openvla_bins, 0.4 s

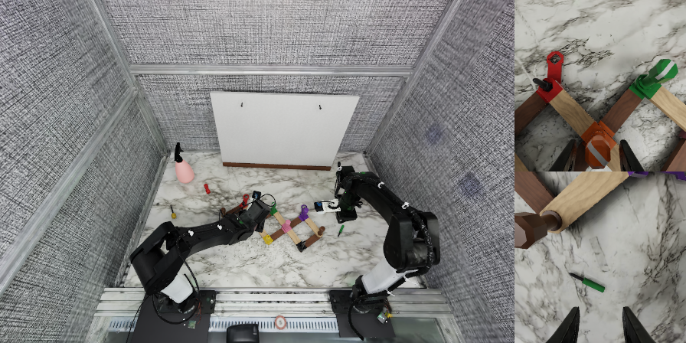R 338 186 878, 1 64 77, 5 -77 64, 40. L -11 188 892, 15 -1 99, 97 20 -15, 39. Camera 886, 0 -64 -77

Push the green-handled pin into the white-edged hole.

143 136 131 128 103 96 109 128 128 128 128 128 128 109
